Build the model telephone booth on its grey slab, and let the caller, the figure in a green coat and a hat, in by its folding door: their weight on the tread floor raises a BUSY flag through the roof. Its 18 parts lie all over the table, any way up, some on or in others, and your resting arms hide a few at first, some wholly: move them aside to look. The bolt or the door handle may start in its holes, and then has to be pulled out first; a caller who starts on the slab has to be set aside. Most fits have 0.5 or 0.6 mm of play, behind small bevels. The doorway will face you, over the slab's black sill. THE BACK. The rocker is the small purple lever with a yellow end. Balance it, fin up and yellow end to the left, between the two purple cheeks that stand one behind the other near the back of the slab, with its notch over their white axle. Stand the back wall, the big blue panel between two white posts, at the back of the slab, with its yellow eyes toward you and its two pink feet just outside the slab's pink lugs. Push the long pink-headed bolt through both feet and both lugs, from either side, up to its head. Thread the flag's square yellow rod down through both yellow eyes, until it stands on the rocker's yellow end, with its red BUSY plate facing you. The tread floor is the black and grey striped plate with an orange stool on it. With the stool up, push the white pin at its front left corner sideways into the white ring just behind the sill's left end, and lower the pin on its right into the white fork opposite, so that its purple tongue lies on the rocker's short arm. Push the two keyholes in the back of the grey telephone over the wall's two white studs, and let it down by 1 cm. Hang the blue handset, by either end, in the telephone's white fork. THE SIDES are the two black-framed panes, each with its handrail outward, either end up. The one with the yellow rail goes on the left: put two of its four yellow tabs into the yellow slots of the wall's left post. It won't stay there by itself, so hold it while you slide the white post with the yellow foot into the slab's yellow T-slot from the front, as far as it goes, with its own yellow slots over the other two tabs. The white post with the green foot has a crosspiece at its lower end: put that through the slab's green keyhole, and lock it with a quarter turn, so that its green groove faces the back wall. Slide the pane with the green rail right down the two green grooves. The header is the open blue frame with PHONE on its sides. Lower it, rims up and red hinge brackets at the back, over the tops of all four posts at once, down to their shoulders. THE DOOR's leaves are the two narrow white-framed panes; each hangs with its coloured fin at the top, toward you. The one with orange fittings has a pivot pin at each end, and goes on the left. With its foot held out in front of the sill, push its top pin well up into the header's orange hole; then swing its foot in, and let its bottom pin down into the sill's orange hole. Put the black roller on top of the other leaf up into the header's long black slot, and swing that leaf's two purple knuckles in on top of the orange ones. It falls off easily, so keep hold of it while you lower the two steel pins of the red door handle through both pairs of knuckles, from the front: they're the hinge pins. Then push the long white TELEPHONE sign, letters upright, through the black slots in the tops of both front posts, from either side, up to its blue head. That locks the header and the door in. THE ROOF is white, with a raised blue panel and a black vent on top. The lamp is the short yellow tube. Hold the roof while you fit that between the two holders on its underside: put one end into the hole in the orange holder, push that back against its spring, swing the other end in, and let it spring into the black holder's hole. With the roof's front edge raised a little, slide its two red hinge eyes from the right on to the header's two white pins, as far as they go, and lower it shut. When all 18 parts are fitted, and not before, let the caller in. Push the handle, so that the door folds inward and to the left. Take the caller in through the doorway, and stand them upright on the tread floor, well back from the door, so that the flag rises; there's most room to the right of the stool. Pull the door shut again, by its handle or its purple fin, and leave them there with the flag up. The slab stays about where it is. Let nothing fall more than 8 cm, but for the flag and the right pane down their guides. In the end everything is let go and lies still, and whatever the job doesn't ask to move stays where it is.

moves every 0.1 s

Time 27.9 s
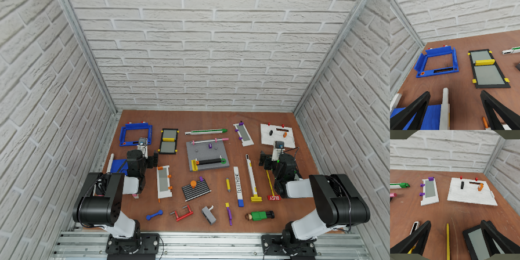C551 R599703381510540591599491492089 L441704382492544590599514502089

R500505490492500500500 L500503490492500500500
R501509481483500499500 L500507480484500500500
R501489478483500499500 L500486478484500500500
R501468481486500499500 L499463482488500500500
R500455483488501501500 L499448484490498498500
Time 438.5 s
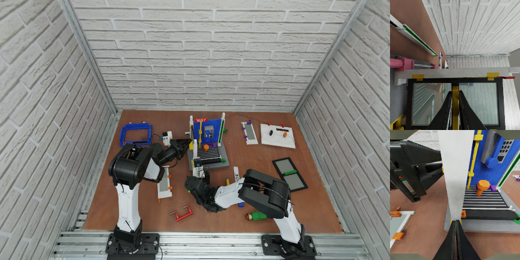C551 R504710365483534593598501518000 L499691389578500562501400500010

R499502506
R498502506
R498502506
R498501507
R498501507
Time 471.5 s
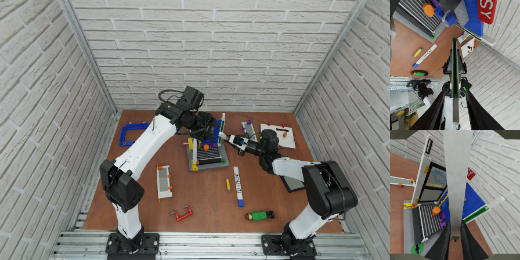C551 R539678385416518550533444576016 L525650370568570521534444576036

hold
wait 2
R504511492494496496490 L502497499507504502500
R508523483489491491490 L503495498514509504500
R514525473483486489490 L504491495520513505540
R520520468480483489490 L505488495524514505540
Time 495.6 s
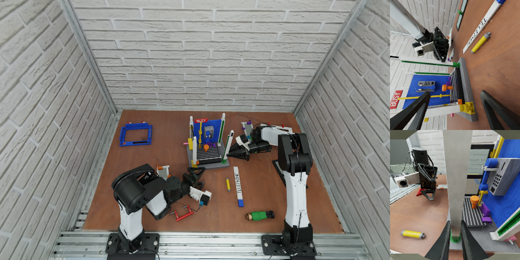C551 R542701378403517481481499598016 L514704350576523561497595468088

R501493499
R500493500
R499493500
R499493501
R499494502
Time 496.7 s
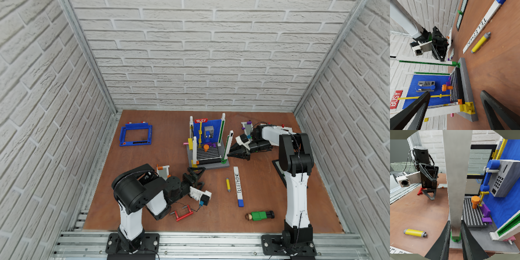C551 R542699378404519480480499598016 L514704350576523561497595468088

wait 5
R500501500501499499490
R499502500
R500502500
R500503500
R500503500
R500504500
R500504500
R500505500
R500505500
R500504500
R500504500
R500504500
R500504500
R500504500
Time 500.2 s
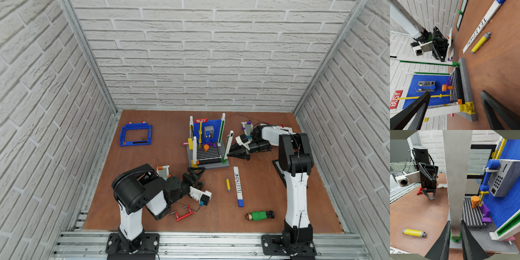C551 R542700378404518481480498598016 L514704350576523561497595468088

hold
hold
R499500499499500501490
hold
hold
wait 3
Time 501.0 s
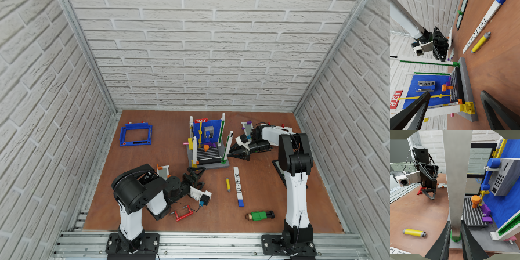C551 R542700378404518480480499598016 L514704350576523561497595468088

hold
R499499500
hold
R499500500
hold
R499501500
hold
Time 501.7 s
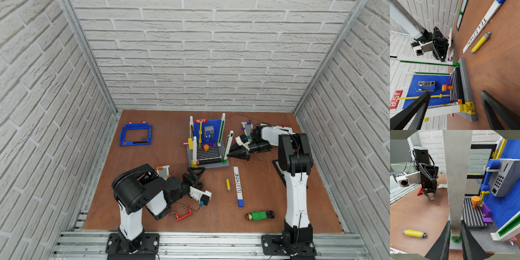C551 R542700378404518480480499598016 L514704350576523561497595468088

R500502500
R500503500
R500503500
R500503500
R500503501
R500503500
R500503500
R500503500
R500504500
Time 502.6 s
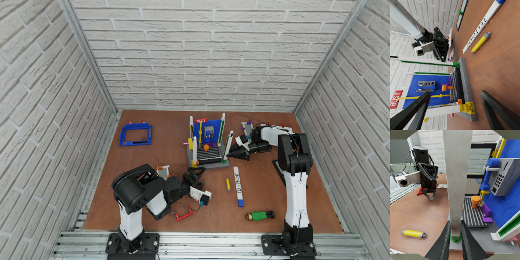C551 R542701378403517481480499598016 L514704350576523561497595468088

R500504500
R500505500
R501506499
R501507499
R501508499
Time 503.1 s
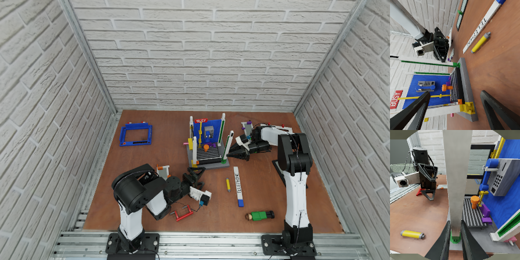C551 R542701378403516481481499598016 L514704350576523561497595468088

R501509499
R501510498
R501511498
R501511498
R502511498
R502510499
R502510498
R502510499
R502510499
R502510499
R502510499
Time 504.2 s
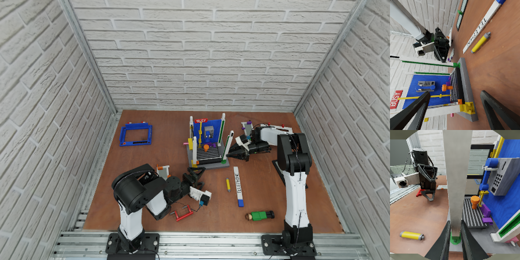C551 R541701378403515481481500598016 L514704350576523561497595468088

R502509499
R502508499502499498490
R502508499502499498490
R500500500500500500490
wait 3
R500498500
R501495500
R501492499501499499490
R501489499
R501487499
R502484499501499498490
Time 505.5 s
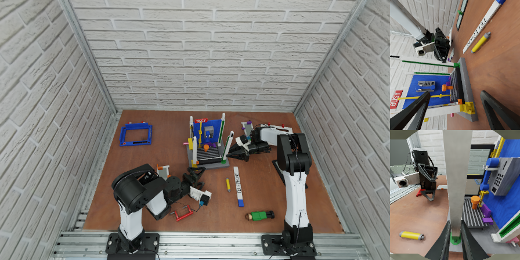C551 R541701378403514481481499598016 L514704350576523561497595468088

R502483499501499497490
R502481499501499497490
R502483499501499497490
R502485499501499497490
R502486499
R502487499
R502489499
R502490499
R502490499
R502490499
R502490499
R502490499
R502490499
R502490499
R501491499
R501491499
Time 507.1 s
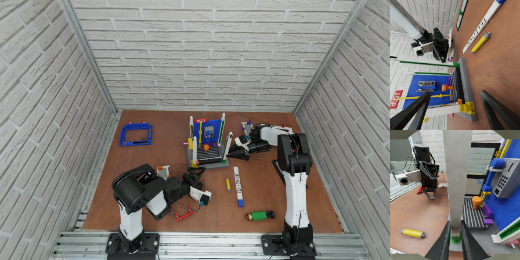C551 R541701377404520479478497597016 L514704350576523561497595468088

R501494500
R500494502497502503490
R500495503498502504490
R499495504499502504490
R499496504499502504490
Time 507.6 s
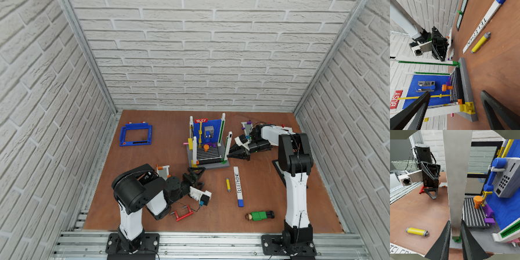C551 R542700377405521478477499597016 L514704350576523561497595468088

R498497503500502504490
R498498503500502504490
R499499502500501503490
hold
R500502501
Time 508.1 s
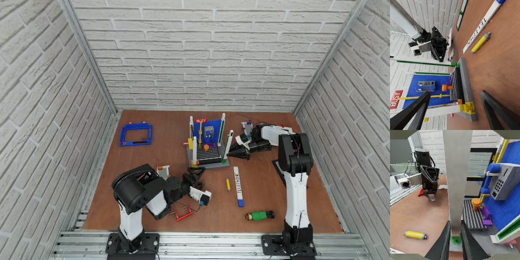C551 R542698378404518480479499598016 L514704350576523561497595468088

R500503500
R500504500
R500504499
R500504499
R500504499
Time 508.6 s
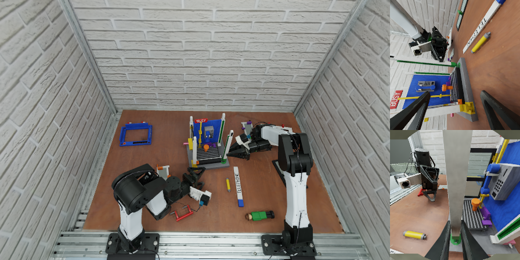C551 R541699378404517480479498598016 L514704350576523561497595468088

R500503499
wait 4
R501501500
R502502501499501499490
R502502501
R502503501
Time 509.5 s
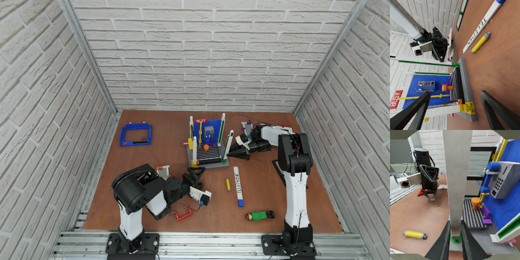C551 R542699378404517480479499598016 L514704350576523561497595468088

R501503500
R501503500
R501503500
R501503500
R501503499
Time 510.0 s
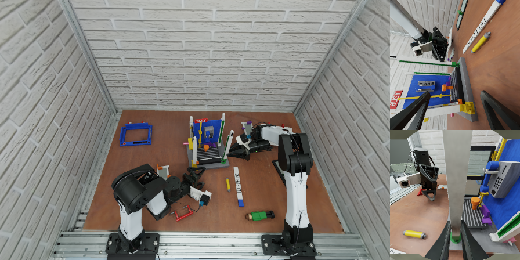C551 R542700378404517480480499598016 L514704350576523561497595468088

R500502499
R500501500
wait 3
R500500500
R500500500502499500490
hold
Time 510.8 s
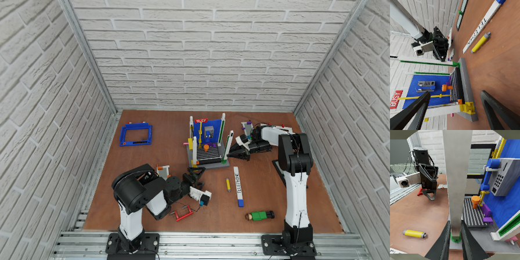C551 R542700378404517480480500598016 L514704350576523561497595468088

R500501500
hold
hold
R500502500
R500503500
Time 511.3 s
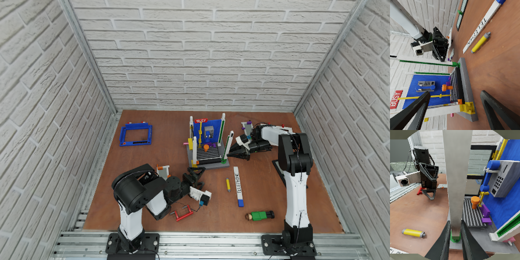C551 R542700378404518480479498598016 L514704350576523561497595468088

R500504499
R500503499
hold
R500502500
R500502500
R500502500
R500503500
R500504499
R500505499
R500506499
R500507499
R500508499
R500508499
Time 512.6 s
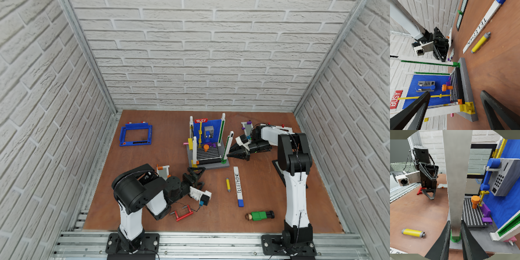C551 R542701378404517480480498598016 L514704350576523561497595468088

R500509499
R500510499
R500511499
R500511499
R500511499
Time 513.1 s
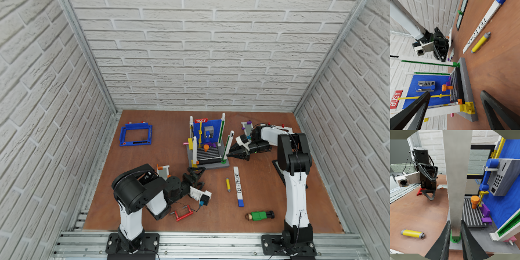C551 R542701378403516481480498598016 L514704350576523561497595468088

R500511498
R500511498
R500511498
R500511498
R500500500500500500490
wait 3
R500498499
R500495499
R500493499
R500491498500499498490
R501488498
R501486498
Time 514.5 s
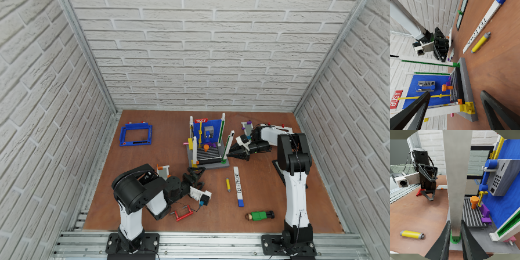C551 R542701378403515481481499598016 L514704350576523561497595468088

R501486498500499497490
R501486498
R500487498
R500489498
R500490498
R501492498
R501493498
R501494498
R500494497
R501494497
R501494497
R501494497
R501494497
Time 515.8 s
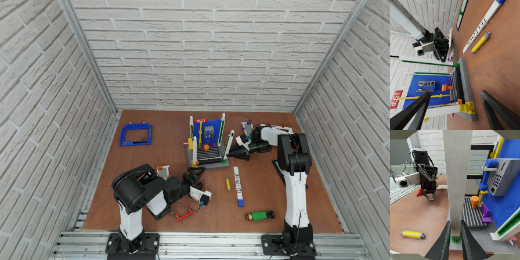C551 R542701378403516481481499598016 L514704350576523561497595468088

R500494498
R500494498
R500494499
R500494500
R500495501
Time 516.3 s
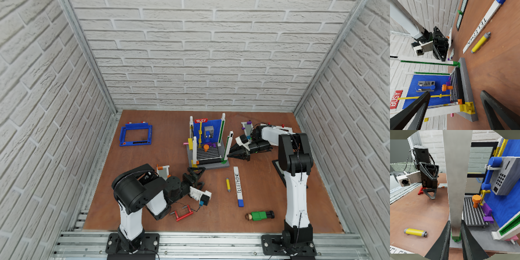C551 R542701377404519480479500598016 L514704350576523561497595468088

R499495502
R499495501
R499495501
R500495502
R500495502
R499495501
R499495501
R499495501
R500496502
R499496501
R499497501
R499497501
R500497502
R500498502
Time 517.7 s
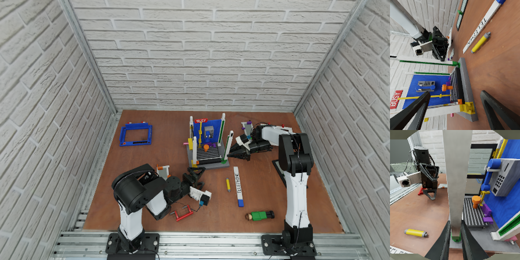C551 R542700377404518480480500598016 L514704350576523561497595468088

hold
hold
hold
hold
hold
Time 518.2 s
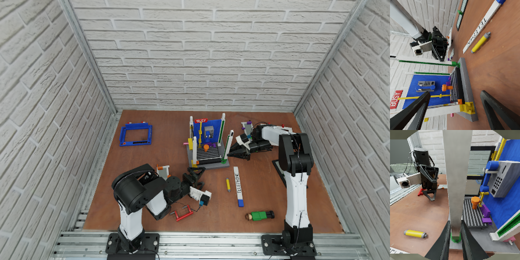C551 R542699378404518480480499598016 L514704350576523561497595468088

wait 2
R499502500
R499503501501499500490
R499503501
R500504501
R500506499
R500507498
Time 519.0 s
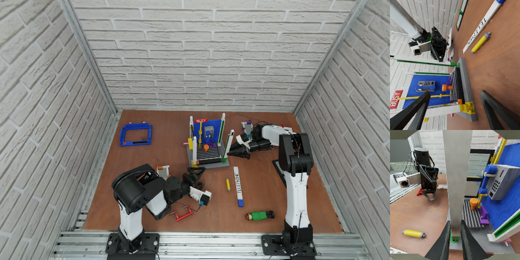C551 R542698379404518480480496598016 L514704350576523561497595468088

R500507499
R500507499
R501507499
R500507499
R500507499
R500506499
R500504500
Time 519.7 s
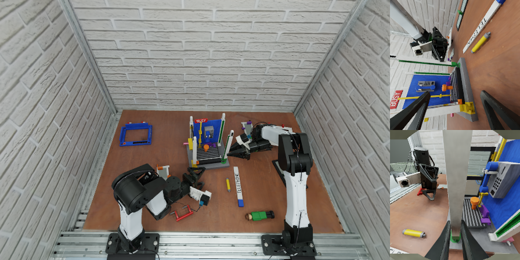C551 R542699378404518480479498598016 L514704350576523561497595468088

R500502500
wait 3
R500501499499500500490
R500502498
R500503498
R500502498
R500502498
R500502498
R500502498
R500502498
R500502498
R500502499
hold
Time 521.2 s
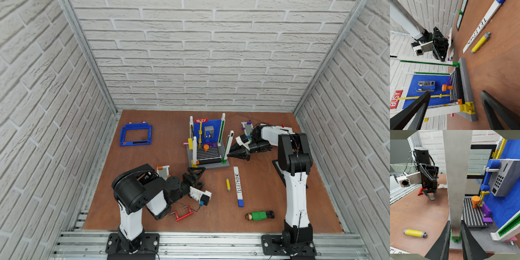C551 R542700378404518480479499598016 L514704350576523561497595468088

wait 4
R499501500
hold
R499501500
hold
R499501500
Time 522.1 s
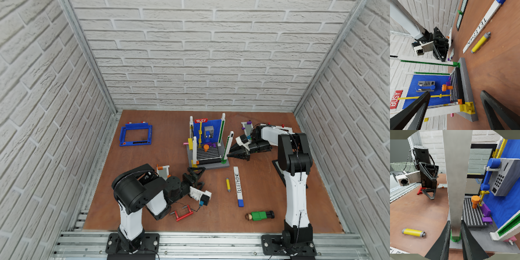C551 R542701378404518480479498598016 L514704350576523561497595468088

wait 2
R500501499
R500502499
R499502499
R500503500
R500503500
R500503499
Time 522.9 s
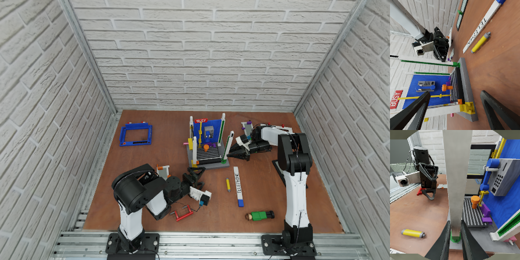C551 R542701378403517481480498598016 L514704350576523561497595468088

R500504499
R500505499
R500505499
R500506499
R500507499
R500508499
R500509499
R500510499
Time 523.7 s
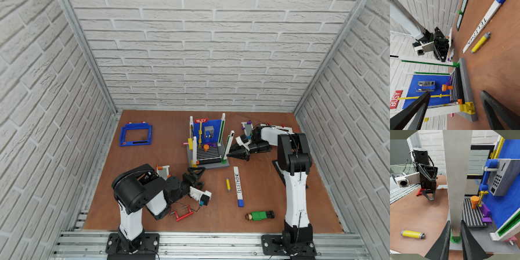C551 R542701378403515481481499598016 L514704350576523561497595468088

R500510498
R501511498
R501512498
R501512498501499497490
R501512498501499497490
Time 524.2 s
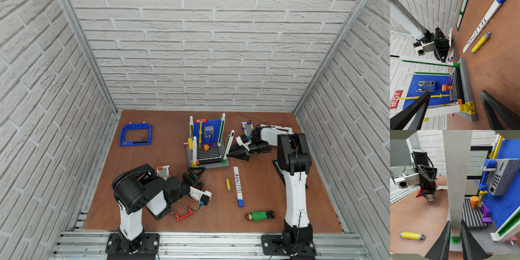C551 R542701378403514482482500598016 L514704350576523561497595468088

R501511498501498496490
R502510499502498496490
R502509499502498496490
R502509499502498496490
R502508499501498496490
R502507499501499496490
R501504499501498496490
R501501498502498497490
